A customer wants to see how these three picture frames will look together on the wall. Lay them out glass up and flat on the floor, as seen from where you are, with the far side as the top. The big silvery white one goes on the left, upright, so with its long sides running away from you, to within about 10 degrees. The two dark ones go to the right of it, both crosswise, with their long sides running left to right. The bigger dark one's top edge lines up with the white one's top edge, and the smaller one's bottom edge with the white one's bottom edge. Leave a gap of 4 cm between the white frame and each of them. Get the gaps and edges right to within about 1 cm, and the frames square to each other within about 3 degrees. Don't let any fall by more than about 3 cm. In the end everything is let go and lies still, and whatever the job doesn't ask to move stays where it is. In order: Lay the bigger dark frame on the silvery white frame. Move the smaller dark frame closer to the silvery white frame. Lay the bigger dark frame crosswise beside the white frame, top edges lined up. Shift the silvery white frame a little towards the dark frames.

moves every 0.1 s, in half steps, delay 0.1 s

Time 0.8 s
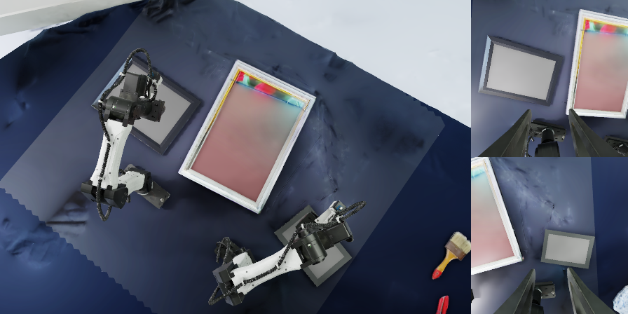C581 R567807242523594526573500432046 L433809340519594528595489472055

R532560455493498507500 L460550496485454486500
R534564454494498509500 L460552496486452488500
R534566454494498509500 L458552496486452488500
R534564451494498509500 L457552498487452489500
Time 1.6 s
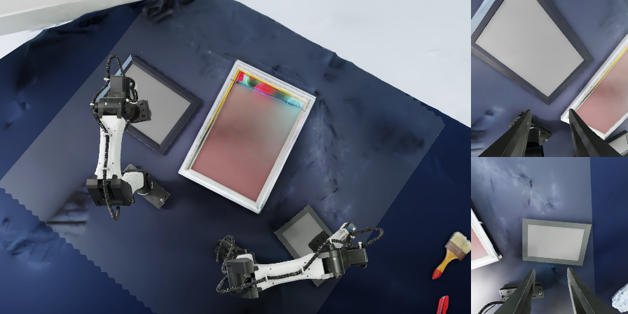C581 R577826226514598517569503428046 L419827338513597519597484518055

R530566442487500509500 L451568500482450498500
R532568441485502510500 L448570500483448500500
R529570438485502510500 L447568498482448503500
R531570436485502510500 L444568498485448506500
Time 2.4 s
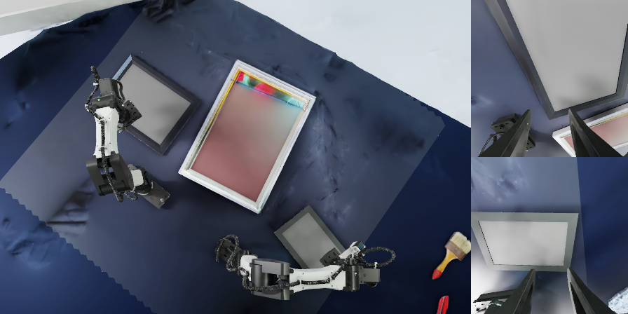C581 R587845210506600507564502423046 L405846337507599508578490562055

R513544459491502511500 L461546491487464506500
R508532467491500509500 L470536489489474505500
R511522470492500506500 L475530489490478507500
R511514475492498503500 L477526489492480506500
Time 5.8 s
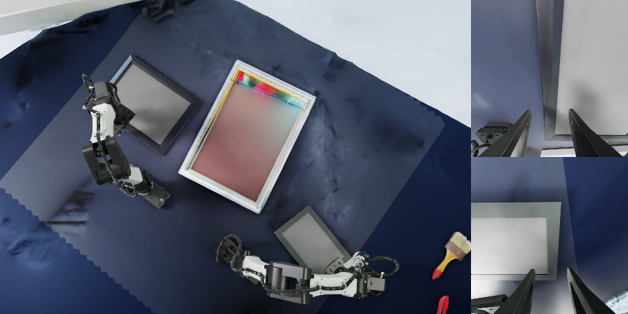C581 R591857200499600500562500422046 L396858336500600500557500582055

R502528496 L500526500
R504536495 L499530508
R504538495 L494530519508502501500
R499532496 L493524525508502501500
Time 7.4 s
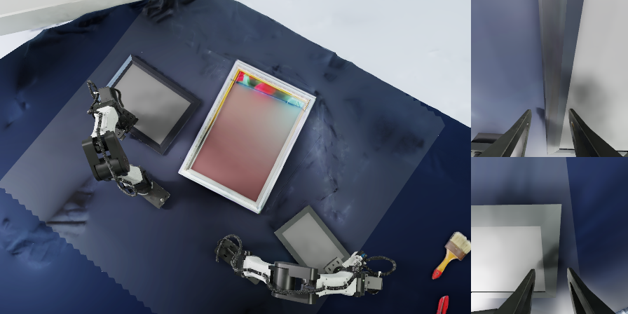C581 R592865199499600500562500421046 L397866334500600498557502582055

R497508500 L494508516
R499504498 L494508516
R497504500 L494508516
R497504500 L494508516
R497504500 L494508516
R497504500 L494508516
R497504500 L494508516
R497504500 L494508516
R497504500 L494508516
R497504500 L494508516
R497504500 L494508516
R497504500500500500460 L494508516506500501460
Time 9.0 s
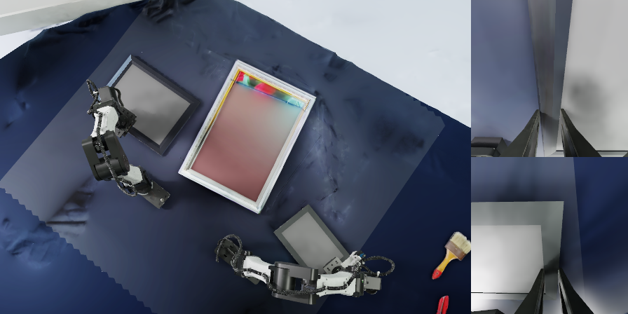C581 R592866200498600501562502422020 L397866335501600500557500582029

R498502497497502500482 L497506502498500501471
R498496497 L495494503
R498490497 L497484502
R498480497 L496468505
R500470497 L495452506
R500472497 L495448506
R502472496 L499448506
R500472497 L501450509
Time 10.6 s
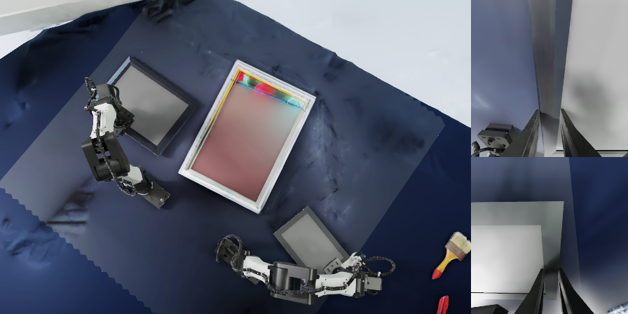C581 R591863198498600498562499422020 L395862334498600494557506582029

R503494508 L504460519513500498490
R500500507 L502464520513500498490
R500500507 L503474522513500498490
R502500506 L504488517509500496490
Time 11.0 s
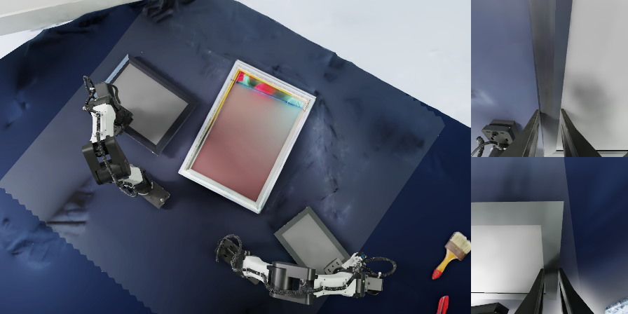C581 R591862198499600497562499421020 L395857334497600497557504582029

R502500506 L506498508504500495490
R502500506 L506502505
R502500506 L503502505
R501500504 L501502504
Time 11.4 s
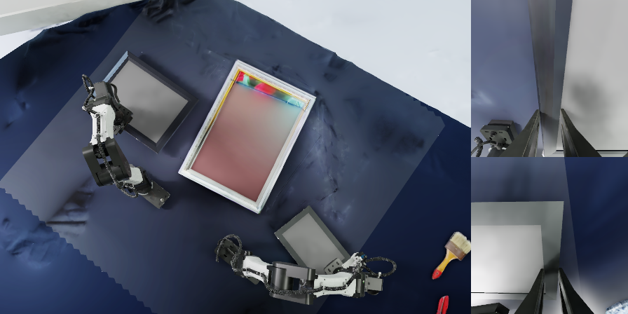C581 R591862199499600498562500421020 L396856335499600499557501582029

L501502504
L500502503
L498502504
L498502504
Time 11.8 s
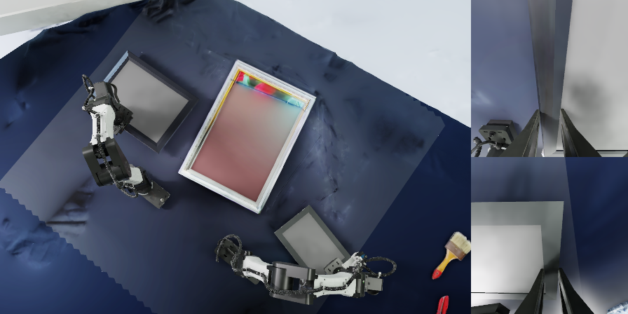C581 R591862199499600499561500421020 L396856336499600500557501582029

L498502504
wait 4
R497502507500496500490 L514502495500508500490
R494502512500494500490 L527504490498514501490
R487502524500488500490 L553502485498528501490
R478504535500484500490 L576504476498540501490
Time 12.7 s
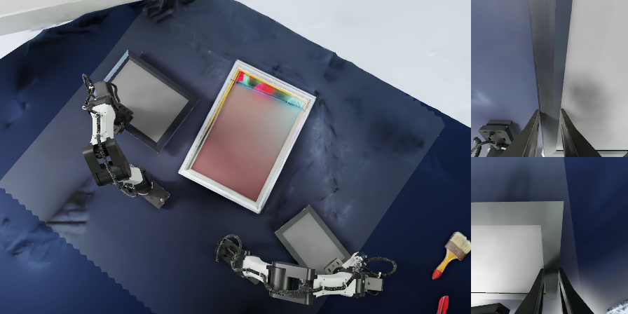C581 R592861199500600499562499421020 L397856336499600500558501581029

R472508544500480503490 L590504468498546501490
R471512545500480503490 L591502462500548500490
R473514541500480503490 L589502466500546500490
R472514540500478503490 L589504466498546501490
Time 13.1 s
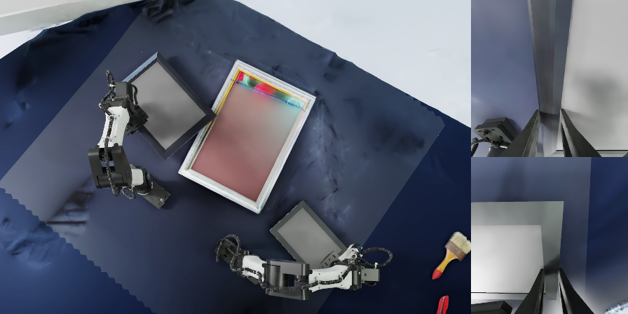C581 R589860206500600499567500426020 L411856335499600501576500565029

R481514528500484500490 L561506472498532501490
R482512527500482500490 L560506470498530501490
R482514530500482500490 L562506470498530501490
R484514526500484500490 L552504473497526502490
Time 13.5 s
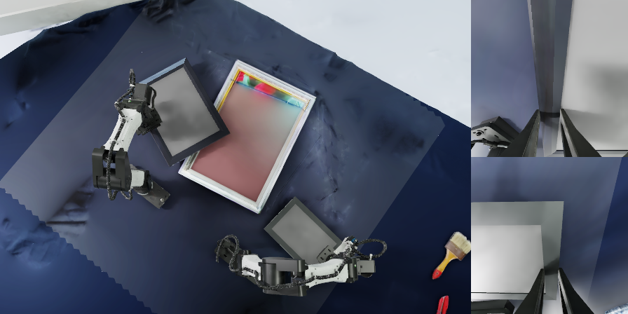C581 R586860210499600499572500431020 L423856334500600501587499549029

R482514527500484500490 L560504474497528502490
R483514524500484500490 L565504478500528503490
R487512519500486500490 L555504481500522503490
R487512516500486500490 L564504487500528503490
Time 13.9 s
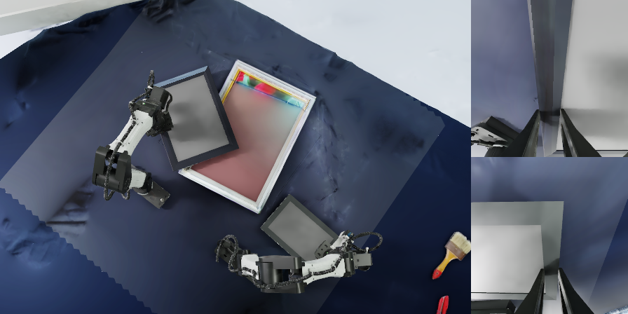C581 R584860215499600499576500435020 L433856331501600501595499532029

R488514514498488501490 L569504493498526504490
R488514511498490501490 L561504496498522504490
R491518509498490501490 L570502495500526503490
R492522503498492501490 L571504494500526503490
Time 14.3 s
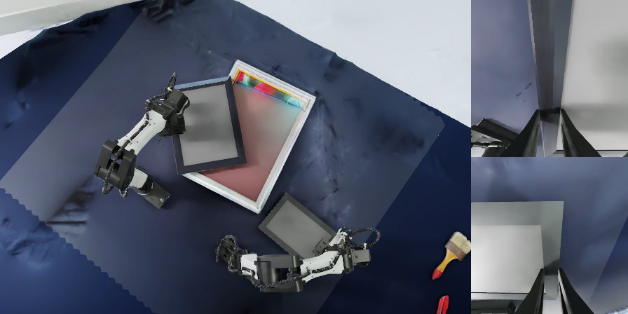C581 R583860217500600499578500437020 L444856330500600500599500517029

R493524500498494501490 L565504495500524503490
R494526502498494501490 L573504495501526504490
R494526502498494501490 L574504494502528503490
R496526501498494501490 L573502495502526503490
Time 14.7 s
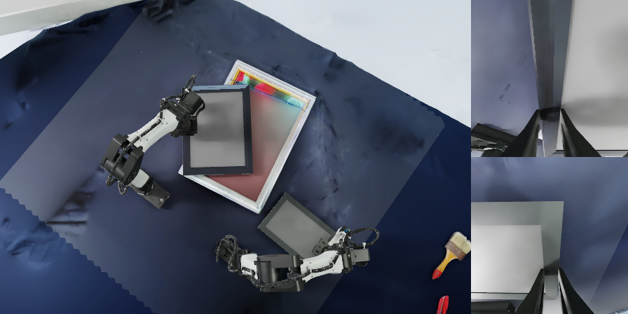C581 R583861217500600499578500437020 L456856330500600500600500502029

R494526502500494503490 L574504494501528504490
R494526502500494503490 L575504496501528504490
R493528500500494503490 L573504495501528504490
R491528501498494504490 L574504490501530504490
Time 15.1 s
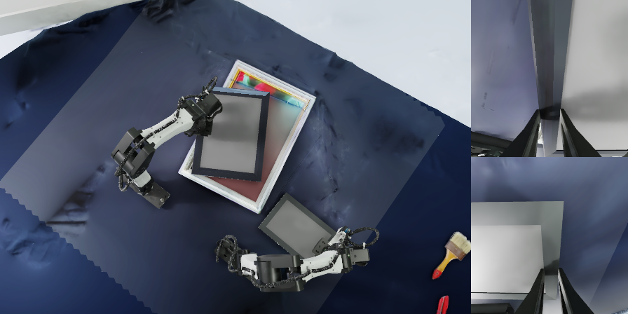C581 R583862217501600499578499437020 L470856331501600501599499488029

R491526501498494504490 L572504488499534506490
R491524501498494504490 L571506486499534506490
R491524501498494504490 L568506486499534506490
R491524501498494504490 L558506486499530508490
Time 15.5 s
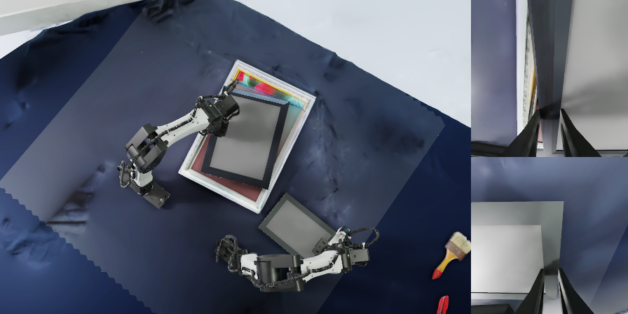C581 R583862217501600499578499437020 L484856331503600502596498474029

R493522500498494504490 L548506485499526508490
R496516498498496504490 L527506486499520508490
R498514497 L517506486499518508490
R496512498 L512506486499516508490
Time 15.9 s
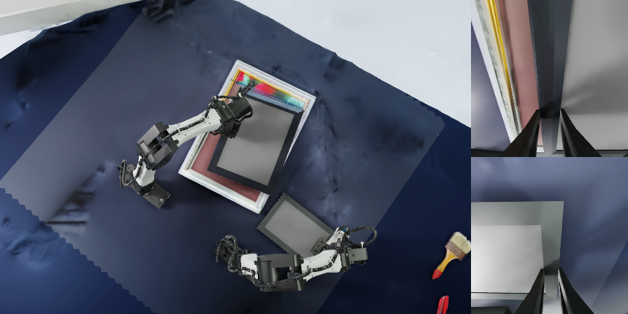C581 R582864217501600499579499439020 L493856331503600501593498463029

R496508498 L518506487499516508490
R498504497 L512508486500514507490
R498502497 L502514486500510507490
R498502497 L495520486499508508490
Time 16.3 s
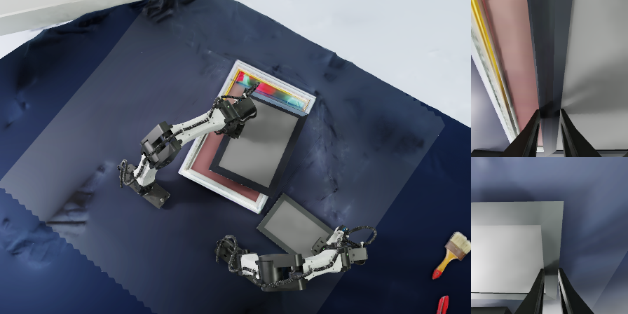C581 R582865217500600499579500439020 L496856331503600501591498460029

R498502497 L492526489499506508490
R498502497 L493526490499506508490
L493526490500506507490
L492528489499506506490
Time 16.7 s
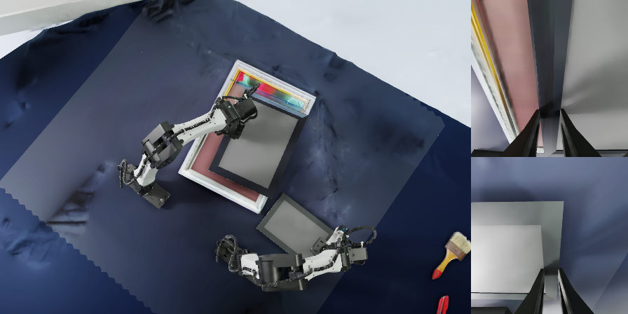C581 R582865217499600500579500439020 L496858330502600500591499459029

L492528489499506506490
L492526489499506506490
L492526489499506506490
L492526489499506506490
L492526489499506506490
L492526489499506506490
L493522490501506504490
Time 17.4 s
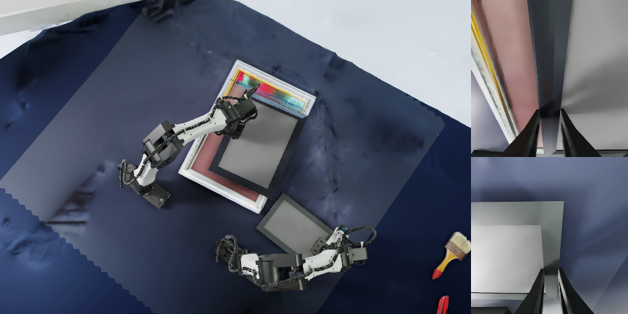C581 R582865217499600500579500439020 L496859330501600500591499459029

L497514492501506504490
L495510496503504505490
L493508497503504505490
L491506501502502506490
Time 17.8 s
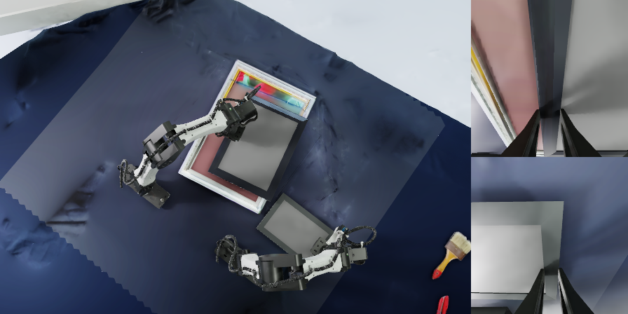C581 R582865217499600500579500439020 L496860329502600499590498457030

L488504501502500506490
L488504501502500506490
L490504503502500506490
L490504503
L491504501
L492504503
L492504503
R502500499500500500525 L492504503501500504524
R502500499500500500525 L492504503501500504524
R500500500500500500521 L492502503501500504521
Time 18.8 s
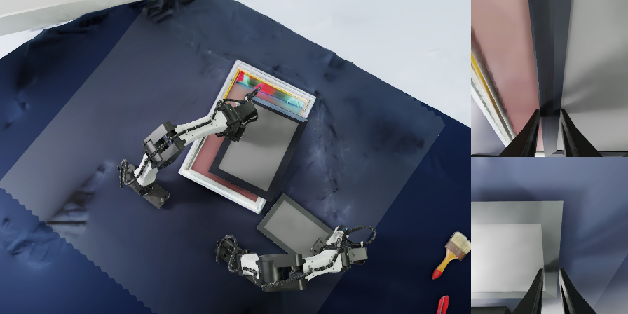C581 R582865217499600499579500439033 L496861329501600500590499456041

R501500504 L496500498
R500500507 L498498494
R500500507 L500498493
R500476507 L500490493
R501452504 L500484493
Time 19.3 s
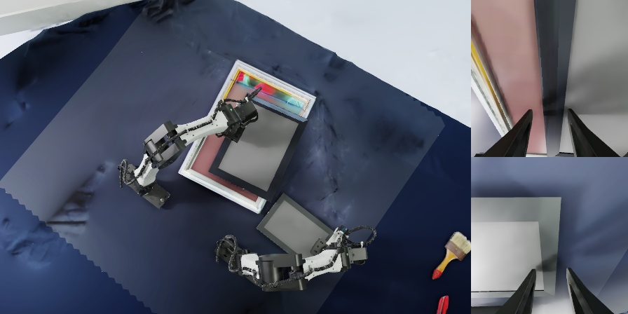C581 R582865216499600497580499439044 L496861330499600502590501456052

R497428520 L500474493
R500406534504498495500 L500464493
R496400542505498494500 L502458496
R486418559505500494500 L506454501498498494500
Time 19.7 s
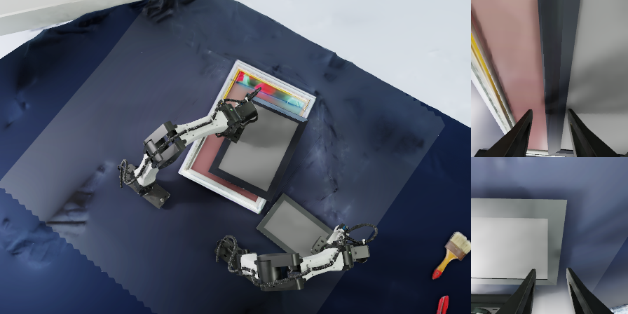C581 R581859219497600497581501442044 L495860329497600501590503456052

R475442572505502497500 L505450504498498494500
R469460581505502497500 L503448505500498493500
R470466585505504497500 L501448509500498493500
R475468586507508493500 L495450513500498493500
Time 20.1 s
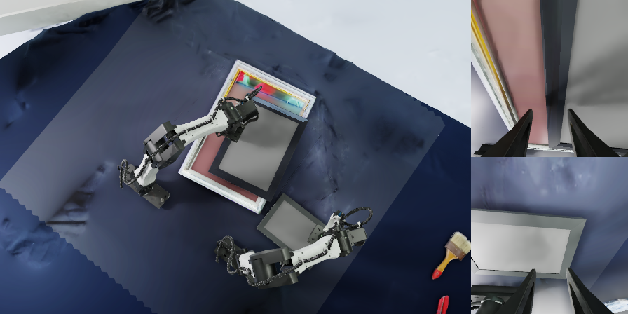C581 R576853231496600496585501447044 L494858329496600500590504456052

R477468585507508493500 L492450520500498490500
R478470587509508491500 L489452525500498490500
R479470588509508491500 L490454527502500489500
R482470589509510491500 L491454526502500489500
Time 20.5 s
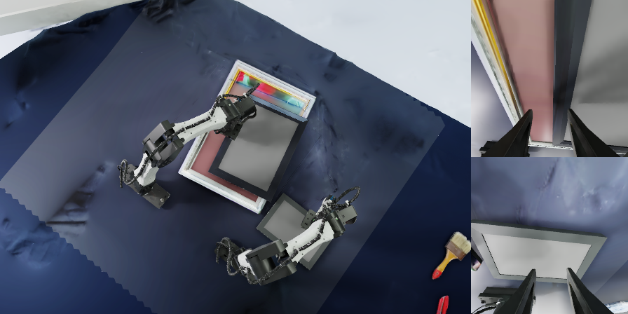C581 R571853242496600495586501450044 L492857331495600499590504456052

R482472592510508493500 L493456525504500488500
R482478592508508494500 L491456526504500488500
R479486588506508498500 L491458526504500488500
R478490589506508501500 L489460525504500488500
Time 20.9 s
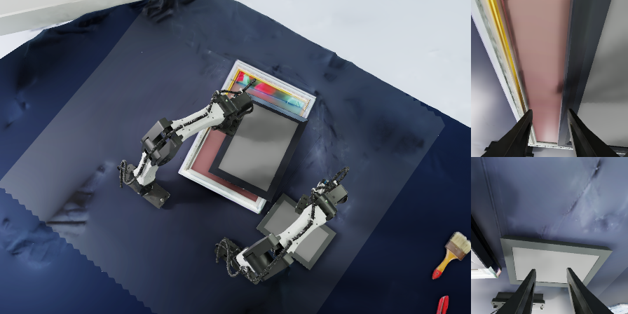C581 R567851256500600497588498452044 L489857334494600499590504456052

R476490591506508501500 L489462525504500488500
R475488589506508501500 L490464524504500488500
R473488590506508501500 L490468524504500488500
R473490590506508501500 L489470523504500488500
